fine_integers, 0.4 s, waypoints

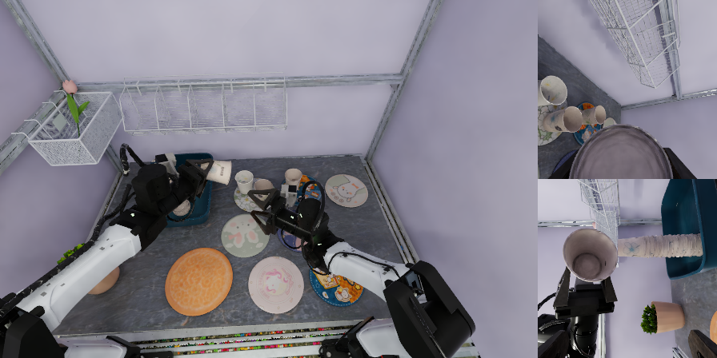R 341 -31 245, 57 82 -4, -3 -3 -100, 92. L 427 95 308, 83 -52 -20, -1 -36 93, 57. Camera -63 -49 818, 65 -4 -76, -6 -100 0
34120,-3135,24463,-15539,4913,-4581,9229,42739,9543,30824,17583,6388,9472,5743

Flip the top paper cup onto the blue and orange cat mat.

33739,-3148,25850,-15219,4788,-4716,9260,38348,3299,26250,14234,7600,7518,5034
